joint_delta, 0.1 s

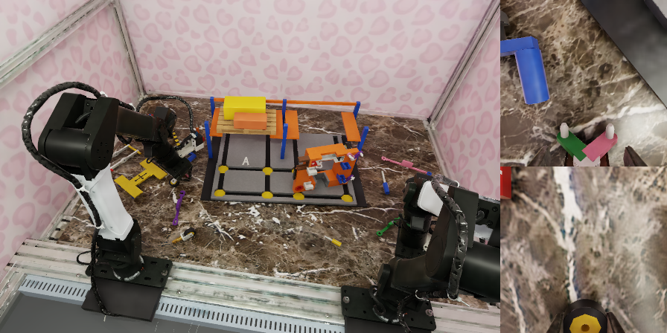R joints -14 68 27 -47 14 92, 129 -378 17, -7 -24 -97, -96 28 0, 31. L joints 0 92 48 -28 10 33, 315 269 25, 26 -17 -95, -57 -82 0, 55. Camera -278 -32 746, 67 10 -74, 15 -99 0

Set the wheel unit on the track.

R500500500500500500469 L500500500501500499495
